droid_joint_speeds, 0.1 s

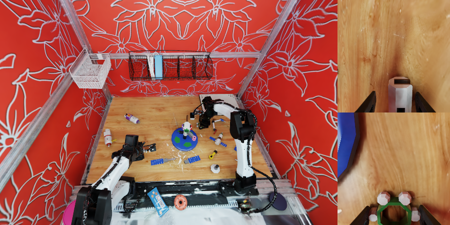R joints 13 130 100 -55 -14 -68, 433 -166 15, 4 26 -97, 99 -17 0, 66. L joints -8 55 20 -22 4 73, 229 255 43, 52 -15 -84, -85 -16 -50, 53. Camera -148 96 863, 64 -2 -77, -3 -100 1

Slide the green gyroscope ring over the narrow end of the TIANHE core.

[0.00, 0.00, 0.00, 0.00, 0.00, 0.00, 0.74, -0.02, 0.02, -0.02, 0.04, -0.01, -0.02, 0.42]
